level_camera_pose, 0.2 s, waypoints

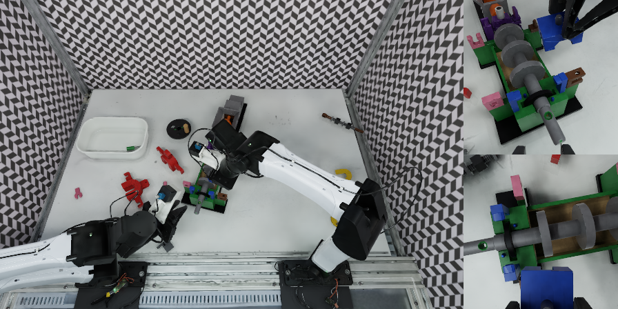R -32 708 360, -36 91 20, 42 -3 91, 33. L -137 717 267, 55 49 68, 78 0 -63, 22. Camera 880, 1 85 52, 100 -1 0
R492677340464591520542497591033 L466679317555549568578500437022

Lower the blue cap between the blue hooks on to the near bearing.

R483676336459590515529497596000
